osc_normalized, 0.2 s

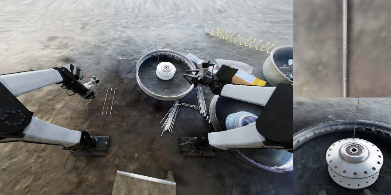R 408 -266 143, 61 76 -23, 78 -63 -2, 39. L 296 386 25, 3 1 -100, -56 -83 -2, 23. Camera 50 -9 562, 41 0 -91, 1 -100 0

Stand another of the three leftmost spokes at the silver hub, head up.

[0.000, 0.000, 0.000, 0.000, 0.000, 0.000, 0.15, 0.006, 0.002, -0.054, -0.008, 0.029, -0.003, 0.52]
